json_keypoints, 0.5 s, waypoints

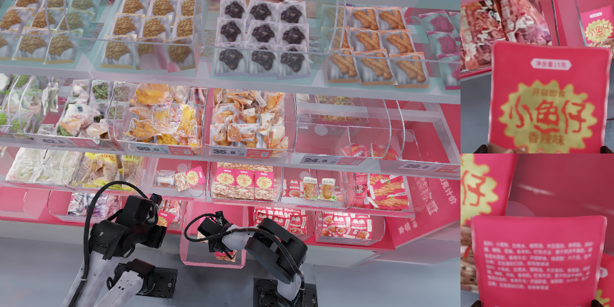R 182 -3 35, 25 5 -97, 27 -96 1, 68. L 137 221 261, 36 -7 -93, -21 -98 -1, 70. Camera -89 -35 1065, 57 3 -82, 9 -100 2
{"right": {"points": [152.3, -9.3, 151.2, 169.8, 39.4, 34.4, 193.6, -44.9, 35.7]}, "left": {"points": [93.3, 229.2, 372.1, 127.4, 176.3, 260.4, 146.4, 264.8, 260.9]}}

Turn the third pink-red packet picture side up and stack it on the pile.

{"right": {"points": [131.1, -8.0, 250.7, 156.4, 52.9, 141.7, 177.4, -29.4, 134.0]}, "left": {"points": [93.5, 229.1, 372.0, 127.7, 176.9, 260.3, 146.5, 263.9, 260.9]}}
